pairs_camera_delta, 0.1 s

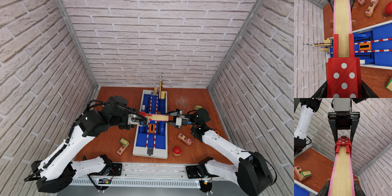R 91 107 639, -99 -7 -9, 7 -100 0, 31. L -54 95 618, 55 5 84, -10 100 0, 46. Camera 890, 1 -63 -78

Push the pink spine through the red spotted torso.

R: position x=-9 y=+5 z=+6 rotation rx=-1.8 ry=-0.2 rz=-1.1 grip=-3 | L: position x=+35 y=-2 z=-10 rotation rx=-1.1 ry=+8.1 rz=+1.0 grip=-46
